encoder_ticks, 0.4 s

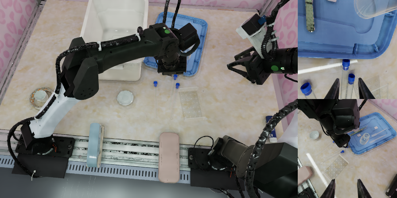R joints -25 69 79 -89 -44 -74, 226 -285 270, 42 56 -71, 79 -62 -2, 36. L joints -54 141 129 -61 2 -53, 313 -145 54, 14 -25 -96, -4 -97 25, 31. Camera -99 -71 704, 41 3 -91, 8 -100 0
1760,2828,2943,1038,1549,1210,36,1435,3654,3511,1356,2072,1443,31

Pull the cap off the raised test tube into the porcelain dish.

1760,2828,2943,1039,1549,1210,36,1432,3686,3504,1375,2069,1435,31
